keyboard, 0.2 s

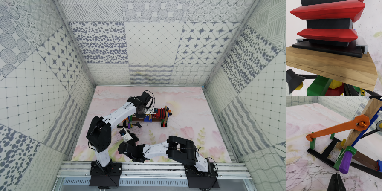R -108 820 317, -28 34 90, 86 -31 39, 0. L -5 765 441, 12 94 32, -2 33 -94, 33. Camera 906, 0 78 62, 100 0 0

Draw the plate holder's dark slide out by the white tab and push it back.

L> d2 r1 x33
